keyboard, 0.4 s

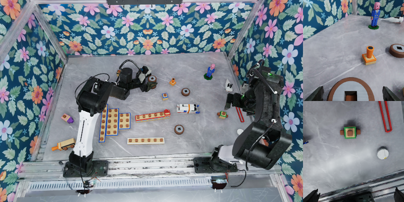R 401 695 368, 2 100 6, 95 0 -31, 96. L 12 804 634, 86 24 45, 46 2 -89, 72. Camera 877, 1 86 51, 100 -1 0

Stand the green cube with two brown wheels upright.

-
